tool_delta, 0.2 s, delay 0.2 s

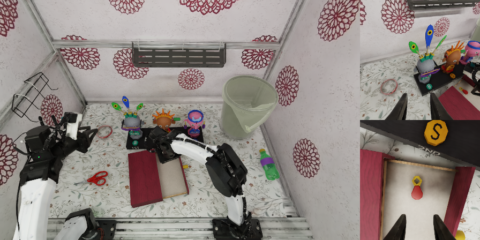R -53 812 435, -9 97 24, 93 -1 37, 37. L -348 581 429, 36 34 87, 92 -1 -38, 30. Camera 887, 1 77 64, 100 -1 0

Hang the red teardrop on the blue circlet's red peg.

R498495500500500501499 L500500500500500500501
